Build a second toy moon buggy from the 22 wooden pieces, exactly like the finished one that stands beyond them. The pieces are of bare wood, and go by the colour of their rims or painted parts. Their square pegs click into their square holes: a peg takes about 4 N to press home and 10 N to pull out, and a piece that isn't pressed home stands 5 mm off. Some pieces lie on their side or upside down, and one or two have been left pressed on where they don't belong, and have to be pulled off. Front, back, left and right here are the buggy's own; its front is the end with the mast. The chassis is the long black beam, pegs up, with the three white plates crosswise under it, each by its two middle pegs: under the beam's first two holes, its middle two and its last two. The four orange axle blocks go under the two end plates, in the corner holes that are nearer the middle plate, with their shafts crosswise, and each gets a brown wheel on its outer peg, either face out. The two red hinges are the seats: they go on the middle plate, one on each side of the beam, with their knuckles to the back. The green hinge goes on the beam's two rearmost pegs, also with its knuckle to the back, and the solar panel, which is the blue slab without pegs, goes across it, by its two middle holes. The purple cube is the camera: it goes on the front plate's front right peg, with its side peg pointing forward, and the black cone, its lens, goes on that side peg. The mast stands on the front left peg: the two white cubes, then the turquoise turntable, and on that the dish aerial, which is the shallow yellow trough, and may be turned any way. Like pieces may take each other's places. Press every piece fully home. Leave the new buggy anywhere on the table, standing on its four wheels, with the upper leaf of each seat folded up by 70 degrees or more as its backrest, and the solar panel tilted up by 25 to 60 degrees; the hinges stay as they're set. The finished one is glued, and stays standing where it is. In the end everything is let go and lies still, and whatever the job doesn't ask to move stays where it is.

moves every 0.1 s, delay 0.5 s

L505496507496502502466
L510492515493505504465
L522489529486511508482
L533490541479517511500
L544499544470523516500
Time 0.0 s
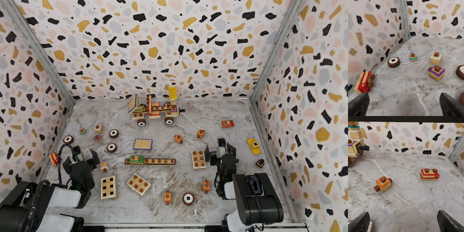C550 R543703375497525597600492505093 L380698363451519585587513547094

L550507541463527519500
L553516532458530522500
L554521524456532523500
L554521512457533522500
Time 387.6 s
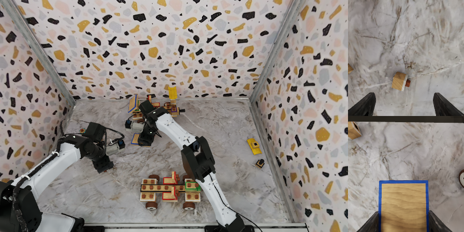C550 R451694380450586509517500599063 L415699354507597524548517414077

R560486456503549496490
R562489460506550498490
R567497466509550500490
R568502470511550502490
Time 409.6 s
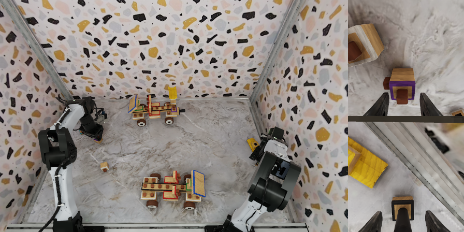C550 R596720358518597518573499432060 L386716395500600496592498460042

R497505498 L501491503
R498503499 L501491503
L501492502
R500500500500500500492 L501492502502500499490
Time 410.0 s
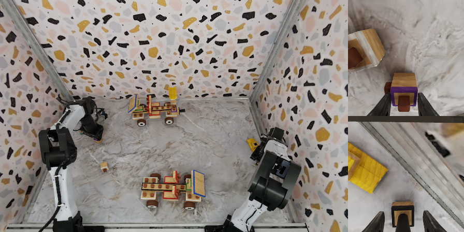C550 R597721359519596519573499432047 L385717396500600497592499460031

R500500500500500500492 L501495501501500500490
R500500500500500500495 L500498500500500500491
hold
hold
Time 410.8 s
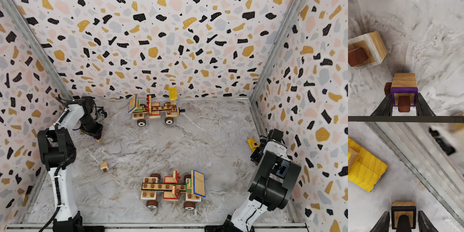C550 R596722358518597519574500433039 L386715396501600500592499460030

R500500500500500500471
R500500500500500500471
hold
hold
hold
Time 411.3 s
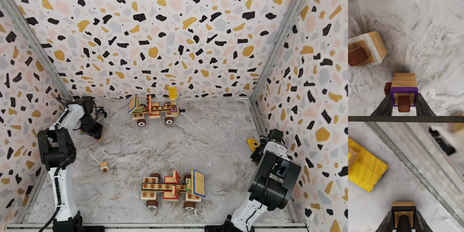C550 R596722358518597519574500433030 L386715396501600499592499460030

hold
hold
L500501500500500500514
L500501500500500500511
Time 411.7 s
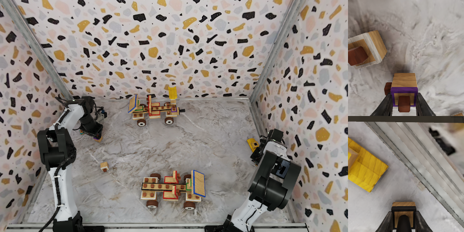C550 R596722358518597519574500433030 L386715396501600499592499460031

L500501500500500500507
hold
hold
hold
hold
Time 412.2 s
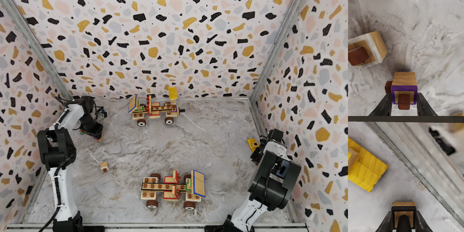C550 R596722358518597519574500433030 L386715396501600500592499460042

hold
L500496501
L500490501
L500480502
L500473501
L500473497
L500479492496500500500
L501490489494500499500
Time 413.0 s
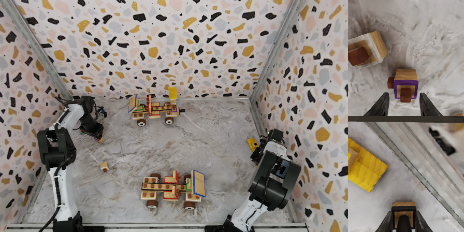C550 R596722358518597519574500433030 L386714397501600500592499460041

L501495489494500499500
L500502492495500500500
L500506494495500500500
L500508496496500500500
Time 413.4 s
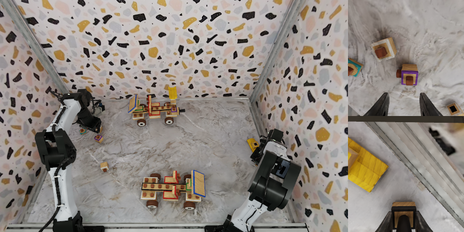C550 R596722358518597519574500433030 L386702399501600505592501460041

L500508497497500500500
L500509498497500500500
L500509498497500500500
L500509498497500500500
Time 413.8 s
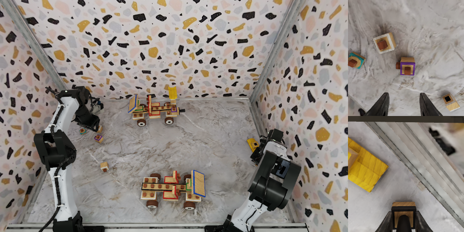C550 R596722358518597519574500433030 L386699397501600503592500460041

L500508498
L500506499
L500502499
hold
hold
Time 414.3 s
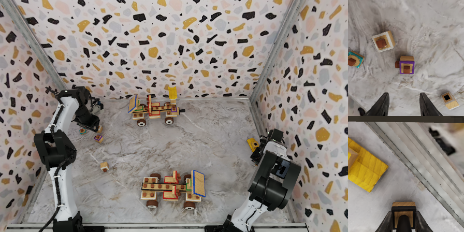C550 R596722358518597519574500433030 L386700397501600502592500460041

hold
hold
L501508502500501500500
L501515503500502500500
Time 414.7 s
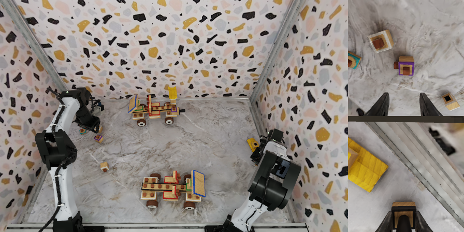C550 R596722358518597519574500433030 L386701396501600500592499460041

L502526503
L502533504500503501500
L502531505501503501500
L501525507503503501500
L501519507504502501500
L501514505503502501500
L501507506503502501500
L501501506503502500500
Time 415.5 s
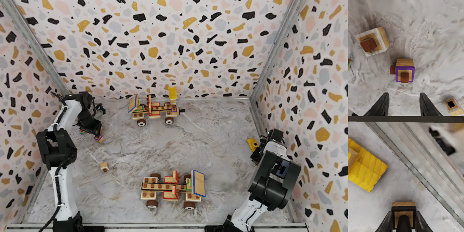C550 R596722358518597519574500433030 L386709395501600497592498460041

L502500504502502500488
L502501502502502500488
L502500502502502500494
L502500502
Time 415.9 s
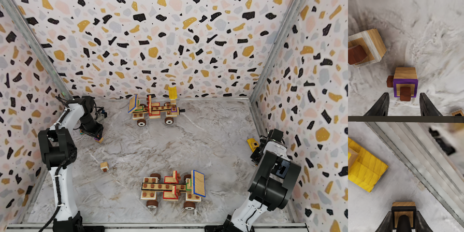C550 R596722358518597519574500433030 L386715396501600498592498460041

L502498501
L502498501
L502499501501501500491
L502499501501500500491
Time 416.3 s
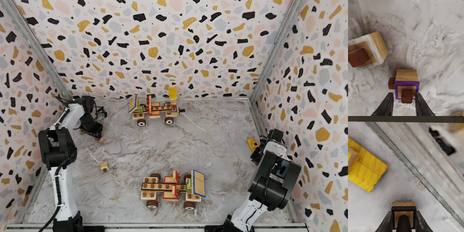C550 R596722358518597519574500433030 L386715396501600498591499460029

L500499501501500500495
hold
hold
hold
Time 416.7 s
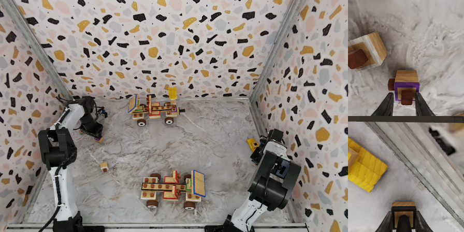C550 R596722358518597519574500433030 L386715396501600498591499458026

L499499500500500500479
L500499500500500500479
L499499500500500500488
L499499500500500500488
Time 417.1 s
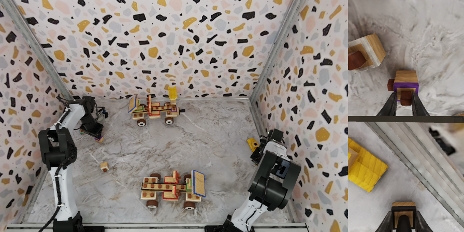C550 R596722358518597519574500433030 L386715396500600499591499458021

L499499500500500500488
hold
hold
hold
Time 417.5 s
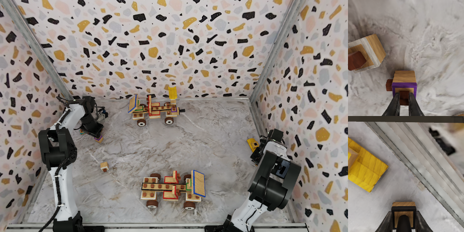C550 R596722358518597519574500433030 L386715397501600499591499458012

hold
R500491500 L500489501501500500490
R501481500 L500478502503500500490
R500461499 L500456507508500501490
R500442499 L500435510514500501490
R492434488503500500490 L500412511521500502490
R482437472504501501490 L500397509526500502490
R474456460502501503490 L516403517532508499490
R472473457500501504490 L532416525536516496490
R475490463498501504490 L553442534537526493490
R479496472498500504490 L568462541536533491490
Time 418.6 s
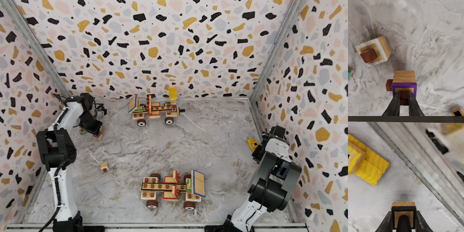C550 R596711359517597519574500433030 L386704399500600508591503458013

R487496484 L576474543537538491490
R493495492 L579474542539540491490
R496495495 L580469533542541492490
R497495496 L582460527545542492490
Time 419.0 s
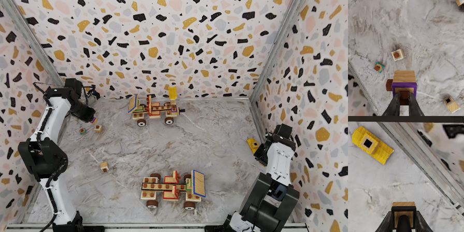C550 R589700348517596523574503433030 L392677401504592538586516451012

R497495496 L582456515547543492490
R498495496 L581454507548543492490
R498496497 L578457493549543492490
R499498498 L576457484550543491490
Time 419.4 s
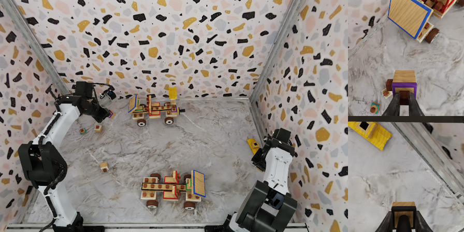C550 R587700345515597522574504433030 L415680408529580552565523427013

L572459472550542491490
L568458464552542491490
L561462452553541490490
L556465444554540489490
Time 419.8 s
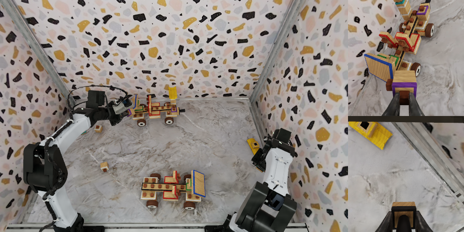C550 R587699344515596522574504433030 L438680407557559556534545418013

L548473434554539488490
L542478428554538488490
L531487428551534488490
L522496432547531488490
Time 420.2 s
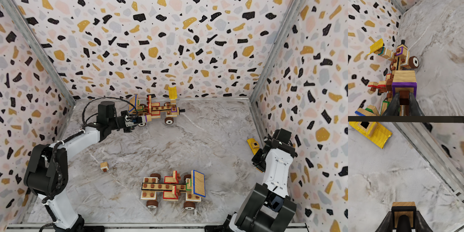C550 R586699344514596522574504433030 L458682396581537545507571430013

L513506446539524489490
L507515458531518491490
L503512472522512493490
L501507482517508494490
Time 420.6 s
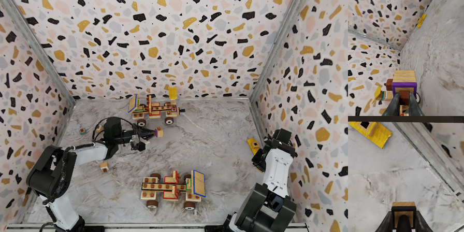C550 R586699344514596522574504433030 L471684375596516522493592462013

L501499490512505495490
L501497494509503496490
L501497496506502497490
L501498497504502498490
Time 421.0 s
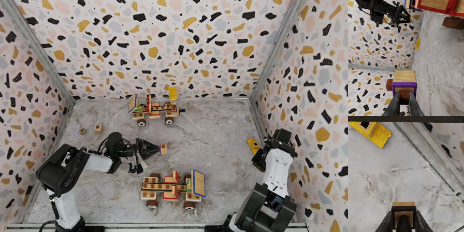C550 R586699344514596522574504433030 L474691360600506505495599489013

L501501497502502498490
L501502497
L501502497
L501499498
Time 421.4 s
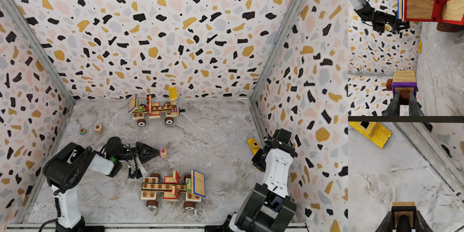C550 R586699344514596522574504433030 L474691359600502503498600498013

hold
hold
hold
hold
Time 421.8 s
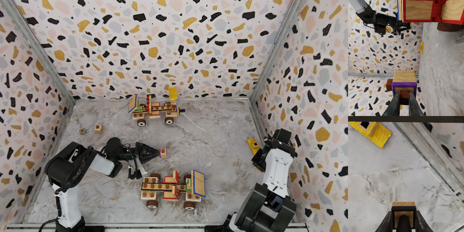C550 R586699344514596522574504433030 L474691358600501502499600500013

hold
R495496507500495500490
R489493514499490500490
R477486527499479499490
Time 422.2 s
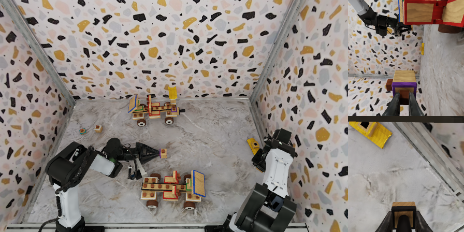C550 R586699344514596522574504433030 L474691358600500501500600500013

R466479538499469499490
R453472546500459498490
R444470546499454498490
R434472541499451498490
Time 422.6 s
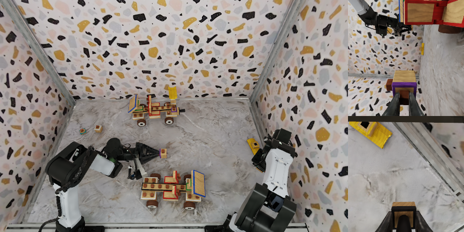C550 R586699344514597522575504434030 L474691358600500501500600500013

R430473535498450499490
R425476526498449499490
R422476521498449498490
R418477513498449498490
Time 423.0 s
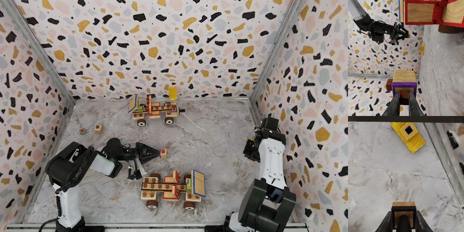C550 R573692358507596527594503465030 L474691358600500501500600500013

R416478507498449498490
R416480498499449498490
R416482491499449498490
R418484483499450498490
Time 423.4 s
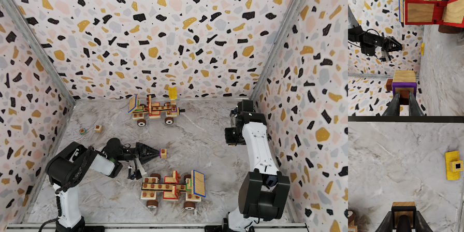C550 R550683370495596528599500516030 L474691358600500501500600500013

R421485479499452499490
R429489474499456499490
R435491471499459499490
R445493470499464499490
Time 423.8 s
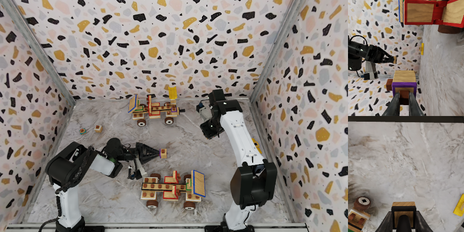C550 R523676373483596524577497564030 L474691358600500501500600500013

R451494470499467499490
R461496473498473499490
R467498475498476499490
R475500479498481499490
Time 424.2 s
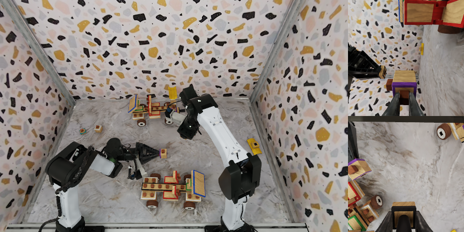C550 R498672368475595516540495591030 L474691358600500501500600500013

R480502482498485499490
R487513487497489499490
R491523491495493498490
R494528494495495498490
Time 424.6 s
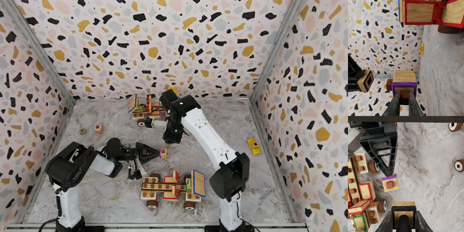C550 R484670361472595510512493599030 L474691358600500501500600500013

R495526495497496499490
R493516497499497501490
R493506497500497502490
R493497497501497503490
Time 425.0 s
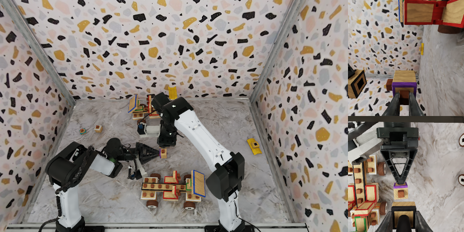C550 R480673358472596505501495600030 L474691358600500501500600500013

R494495496500497502490
R496496494499497502490
R496496493499497501490
R497496494
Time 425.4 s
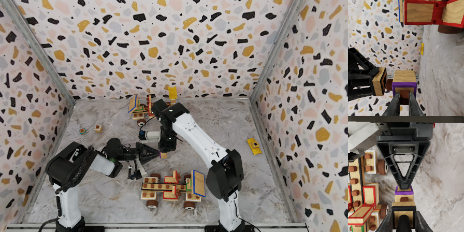C550 R480681357475597502501498600030 L474691358600500501500600500013

R498496495
R500496497
R501496499
R500496501
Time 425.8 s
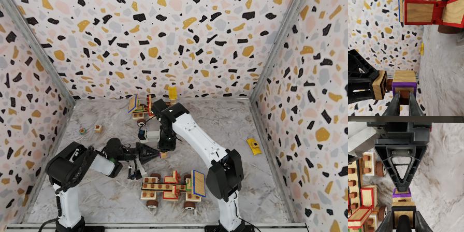C550 R480680358474596502500497600030 L474691358600500501500600500013

R500496501
R500498501
hold
hold
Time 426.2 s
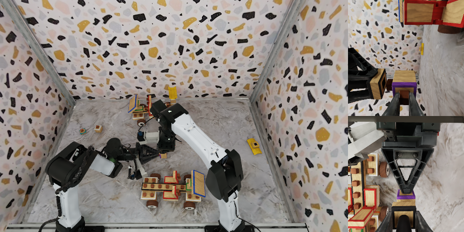C550 R479680356474596501498499600030 L474691358600500501500600500013

hold
R501502502499501500490
R502504504498502500490
R502504504
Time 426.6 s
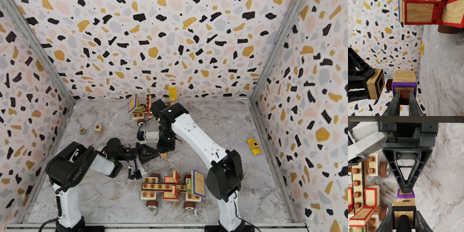C550 R479679356473596501498498600030 L474691358600500501500600500013

R501504503
R501504503
R501504504
R501504503
R500504502
R500505501
R500505501
R500504501
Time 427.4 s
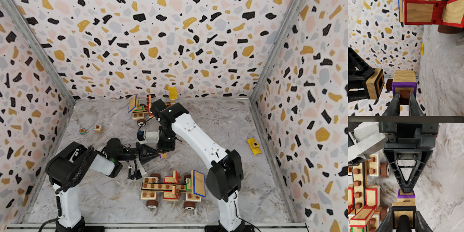C550 R479679356473596501498499600030 L474691358600500501500600500013

hold
hold
hold
hold
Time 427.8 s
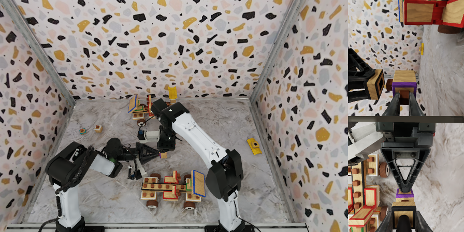C550 R479680357473596500498499600030 L474691358600500501500600500013

R499508501498500498490
R499517502496500497490
R499516502496500497490
R500511500497500498490
R499505499 L500497500
R499502499 L500496500
R500504498 L500492500504500499490
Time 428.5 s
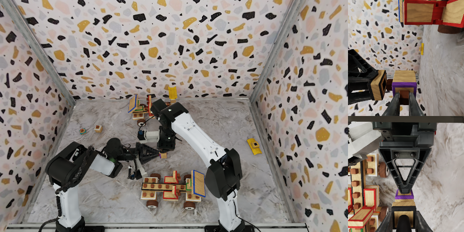C550 R479682357474597499499501600030 L474691358600501501499600499012

R502507497499500498490 L500488501506500498490
R505510495499500497490 L500482501509500496490
R507514493498500496490 L501476501511500495490
R508515492498500495490 L501473501512500494490
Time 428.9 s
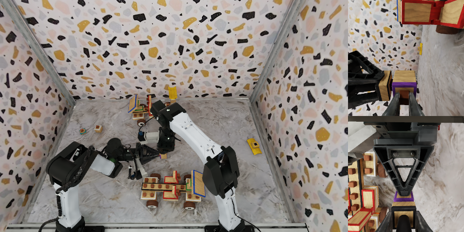C550 R479684358476597497499503600030 L474692358600501501499600498013

R510515492498500495490 L500470501514500493490
R510514492498500494490 L500470501514500493490
R509513492497500494490 L500470501514500493490
R506507495499500496490 L500478501510500495490
R503502497500500498490 L500487501506500497490
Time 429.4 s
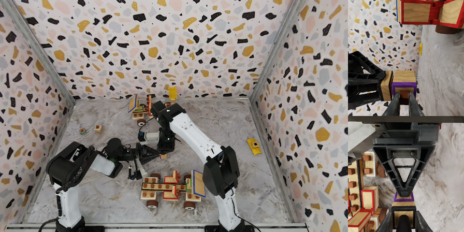C550 R479685358475597497499503600030 L474692358600501501499600498013

R501497498501500500490 L500492500504500499490
R500492499502500501490 L500497500502500500490
R500492498 L500497500
R500493498 L500497500
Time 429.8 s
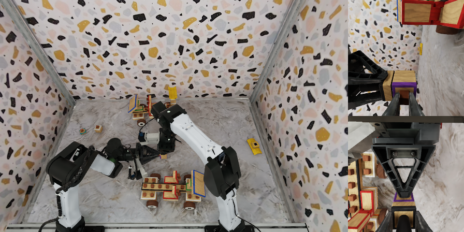C550 R479685358475597497499502600030 L474692358600501501499600498013

R500493498 L500497500
R500493498 L500497500
R500494498 L500498500
R500494498 L500498500
R500494499
R501494499
R501495499
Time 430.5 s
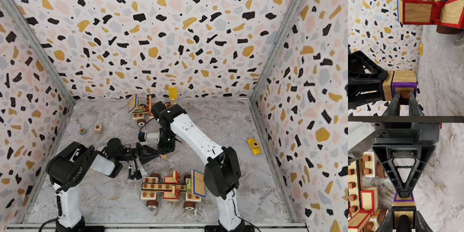C550 R479685357475597497499502600030 L474692358600501501499600499013

R501496500
R501498500
L500503500
L500503500
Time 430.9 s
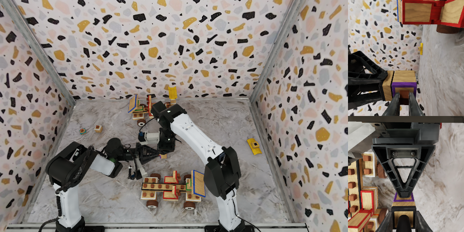C550 R479684357474597498499502600030 L474691358600501501499600500012

R501499500500500500516 L500502500
R501499500500500500516 L500502500
R501499500500500500514 L500502500
L500502500
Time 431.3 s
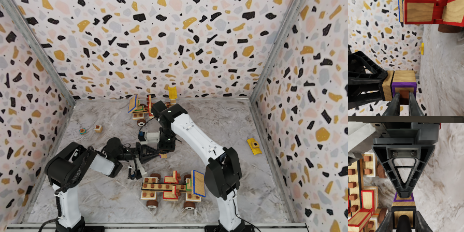C550 R479684357474597498499501600030 L474691358600501501499600501012

L500503500
L500503500
R502490501 L500502500
R505479501502499500500 L500502500
R509458502506499504500 L500502500
